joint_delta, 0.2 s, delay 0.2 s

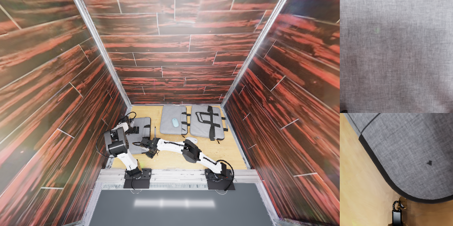R joints 74 147 126 -54 -7 11, 140 231 21, -4 29 -96, 88 -44 -17, 9. L joints 21 102 60 -29 5 15, 350 426 40, 31 3 -95, 9 -100 0, 89. Camera -118 52 907, 63 1 -78, 1 -100 -1

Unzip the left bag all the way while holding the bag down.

R446500504497556219491 L499516484477493498501
